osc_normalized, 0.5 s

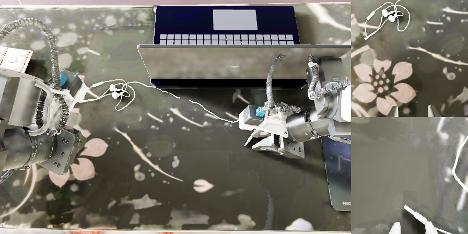R 274 -167 15, 6 63 -78, 100 -6 3, 25. L 222 183 152, 46 -23 -86, -44 -90 0, 31. Camera -13 -15 691, 45 3 -89, 1 -100 -3

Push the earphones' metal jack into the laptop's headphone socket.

[0.007, -0.001, 0.000, -0.010, -0.016, 0.000, 0.43, 0.000, 0.000, 0.000, 0.000, 0.000, 0.000, 0.34]
